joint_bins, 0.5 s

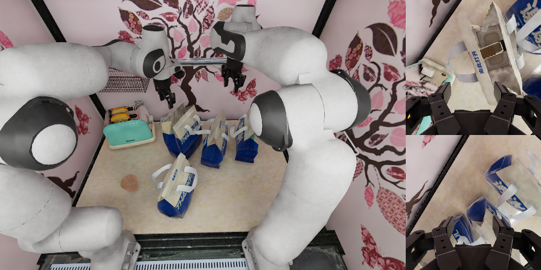R joints 34 11 -28 -94 8 103 14, 604 -201 370, -2 5 -100, -82 -58 -1, 58. L joints 2 1 -23 -111 4 115 -17, 542 109 338, 7 4 -100, -77 -63 -8, 64. Camera -133 -54 881, 65 -1 -76, -2 -100 -1

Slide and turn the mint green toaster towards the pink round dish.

128 128 128 128 128 128 128 173 135 103 142 97 125 145 170 192
